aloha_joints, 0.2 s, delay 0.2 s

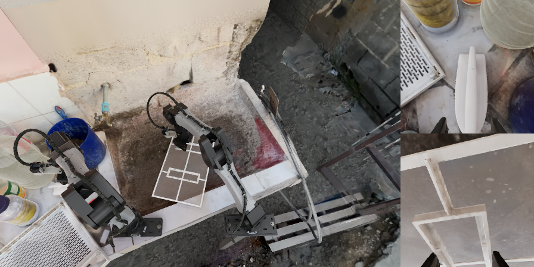R joints 36 147 130 -82 3 -29, 372 35 23, -9 -13 -99, 91 -42 -3, 51. L joints 44 85 60 -45 -29 -51, 175 511 138, -11 56 -82, 98 18 -1, 43. Camera -137 -9 965, 52 -2 -85, -3 -100 1
[0.766, 1.484, 1.050, -0.781, -0.499, -0.884, 0.46, 0.637, 2.563, 2.272, -1.432, 0.053, -0.502, 0.55]

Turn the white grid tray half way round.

[0.766, 1.484, 1.050, -0.781, -0.499, -0.884, 0.47, 0.554, 2.596, 2.372, -1.506, 0.012, -0.181, 0.49]
